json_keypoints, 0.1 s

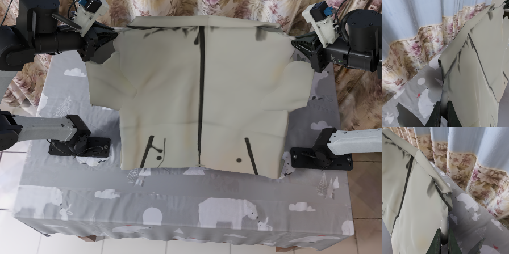R 130 -218 433, 55 69 -46, 79 -61 3, 9. L 127 230 436, 51 -74 -43, -83 -55 -3, 9. Camera -449 10 1144, 43 2 -90, 5 -100 0
{"right": {"points": [63.9, -301.4, 487.8, 118.8, -209.1, 432.3, 142.0, -227.0, 433.1]}, "left": {"points": [66.0, 319.8, 487.9, 114.7, 222.3, 435.5, 139.2, 238.6, 436.3]}}

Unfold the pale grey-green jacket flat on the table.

{"right": {"points": [69.8, -299.1, 484.5, 133.5, -214.4, 427.3, 148.6, -227.5, 428.3]}, "left": {"points": [74.1, 315.8, 481.9, 132.4, 226.6, 425.8, 148.5, 238.4, 427.2]}}
